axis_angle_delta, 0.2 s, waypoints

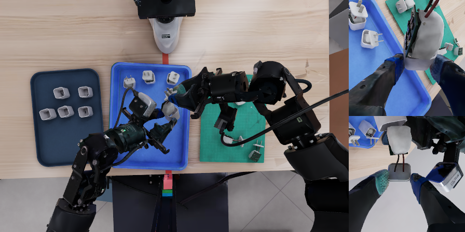R 334 -25 226, -2 82 -57, -61 44 66, 30. L 281 -9 159, 31 -73 -61, -58 -65 49, 31. Camera 298 -14 724, -3 -2 -100, -4 -100 2

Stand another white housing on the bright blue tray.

right position: 0.0 -0.4 -0.2; rotation: -0.63 0.25 -0.74 0.3; gripper: 0.0
left position: 0.0 0.0 0.0; rotation: -0.23 -0.48 0.85 0.1; gripper: 0.0
